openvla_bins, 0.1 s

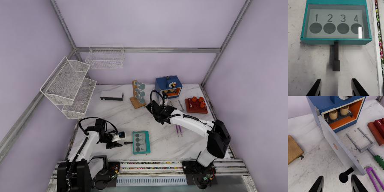R 132 85 842, 23 -19 95, 96 23 -18, 42. L -158 311 801, 64 44 63, 8 77 -63, 42. Camera 882, 1 -63 -78

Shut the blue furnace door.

127 129 128 128 128 128 117 128 128 128 128 128 128 117
